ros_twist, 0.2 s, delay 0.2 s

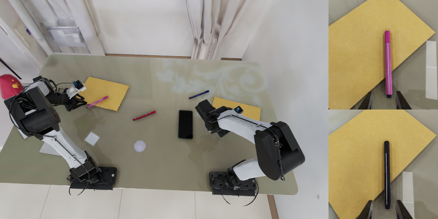R 251 -294 67, 34 -55 -76, -86 -51 -1, 31. L 354 431 70, 41 -50 -76, -80 -60 -3, 30. Camera -127 -1 869, 49 1 -87, 4 -100 1

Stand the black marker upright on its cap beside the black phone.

right_twist: {linear: {x: 0.016, y: -0.044, z: -0.052}, angular: {x: -0.02, y: 0.02, z: -0.01}}
right_gripper: {position: 0.030}
left_twist: {linear: {x: 0.018, y: -0.042, z: -0.050}, angular: {x: 0.00, y: 0.00, z: 0.00}}
left_gripper: {position: 0.030}
